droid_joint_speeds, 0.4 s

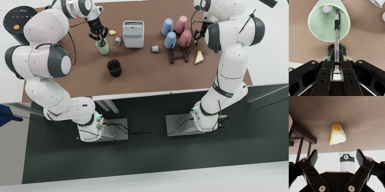R joints 22 23 -31 -109 14 83 -2, 411 -421 78, -69 16 -71, -23 -97 0, 87. L joints -1 4 -15 -115 -13 100 -28, 453 252 156, -37 -15 -91, 33 -94 2, 9. Camera -221 28 1098, 29 -2 -96, -8 -100 -1

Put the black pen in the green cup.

[0.00, 0.00, 0.00, 0.00, 0.00, 0.00, 0.00, 0.00, 0.00, -0.01, 0.00, -0.01, 0.00, 0.01, 0.00, 1.00]
